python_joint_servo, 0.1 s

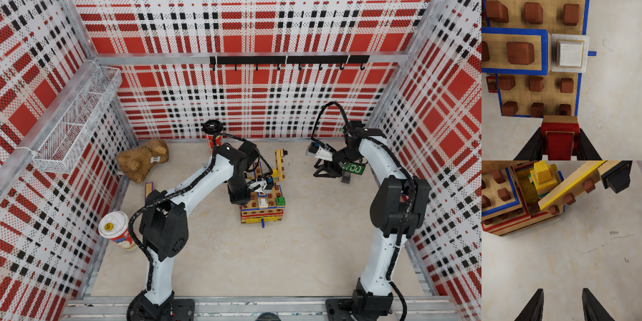R joints -3 120 108 -69 -34 -75, 440 -231 160, 15 55 -82, 96 -26 0, 39. L joints -36 114 105 -74 6 47, 321 51 152, 3 -16 -99, -99 -11 -1, 31. Camera -122 57 899, 64 0 -77, -1 -100 -1
right.servo_j([-0.051, 2.090, 1.886, -1.211, -0.590, -1.304])
right.gripper.move(0.039)
left.servo_j([-0.621, 1.998, 1.834, -1.293, 0.107, 0.828])
left.gripper.move(0.031)

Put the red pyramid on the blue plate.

right.gripper.move(0.038)
left.servo_j([-0.624, 1.992, 1.829, -1.287, 0.134, 0.839])
left.gripper.move(0.018)
